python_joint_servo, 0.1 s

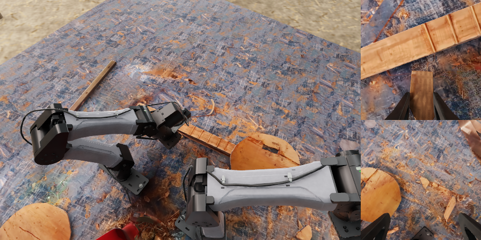R joints -59 78 98 -85 -6 -12, 162 -407 292, 32 -30 -90, -72 -70 -2, 92. L joints -29 56 29 -37 -7 -13, 208 98 56, 44 -8 -89, -23 -97 -3, 32. Camera -156 -194 844, 46 33 -82, 58 -81 0
right.servo_j([-1.031, 1.355, 1.710, -1.479, -0.110, -0.203])
right.gripper.move(0.092)
left.servo_j([-0.505, 0.971, 0.508, -0.650, -0.131, -0.231])
left.gripper.move(0.032)

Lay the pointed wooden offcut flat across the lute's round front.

left.servo_j([-0.629, 1.078, 0.610, -0.553, -0.277, -0.434])
left.gripper.move(0.000)
